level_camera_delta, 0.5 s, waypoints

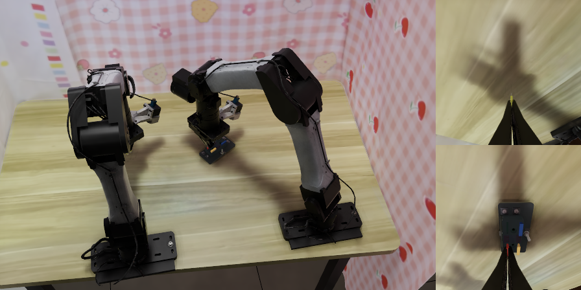R -23 946 761, 2 100 -1, 68 -2 -73, 3. L -243 923 729, 0 100 -1, 68 -1 -74, 3. Camera 980, 0 78 62, 100 0 0

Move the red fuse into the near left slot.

R505468502504500504497 L500500500500500500497
